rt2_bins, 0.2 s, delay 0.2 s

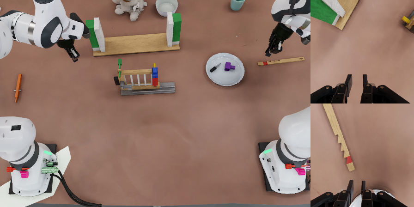R 463 -521 111, -17 18 -97, -97 15 20, 18. L 405 358 179, 1 0 -100, -79 -61 0, 23. Camera -298 -1 1232, 41 1 -91, -1 -100 -1

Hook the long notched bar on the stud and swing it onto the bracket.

0 132 105 125 121 119 142 203 128 128 128 128 128 128 186
